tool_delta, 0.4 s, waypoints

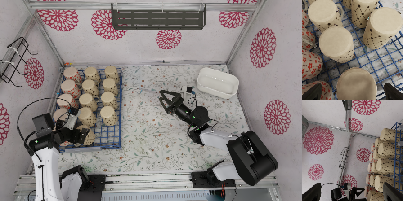R 58 663 430, -77 -15 62, 0 97 24, 91. L -331 762 316, 19 77 61, 95 2 -33, 91. Camera 913, 1 85 52, 100 -1 0

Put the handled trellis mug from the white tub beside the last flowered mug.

R500500500500500500501 L473507472496493499501
